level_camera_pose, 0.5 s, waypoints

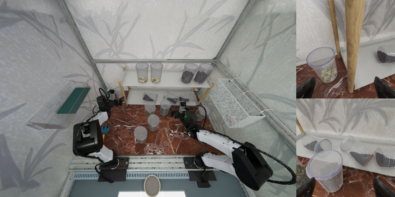R 234 620 420, -22 24 95, 98 3 22, 93. L -266 601 528, 33 23 92, 94 2 -34, 93. Camera 802, 0 77 64, 100 0 0
R559655355478524595598503522093 L433650382533523592594502466093

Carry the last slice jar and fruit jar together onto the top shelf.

R550677349457519588590500543094 L415678395530529591595499468094
